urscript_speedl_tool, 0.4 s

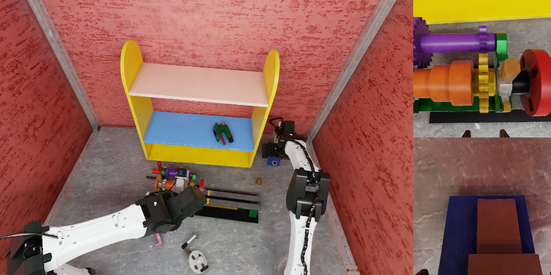R 349 828 627, 3 90 43, 100 0 -7, 93. L -60 696 341, 8 70 71, 99 0 -11, 22. Camera 882, 2 75 66, 100 -3 0

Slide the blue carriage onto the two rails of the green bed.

speedl(in_tool([-0.001, 0.000, 0.001, 0.00, -0.02, -0.01]), a=5) # right
rq_move(111) # right
speedl(in_tool([0.000, 0.000, 0.000, 0.00, 0.00, 0.00]), a=5) # left
rq_move(194) # left
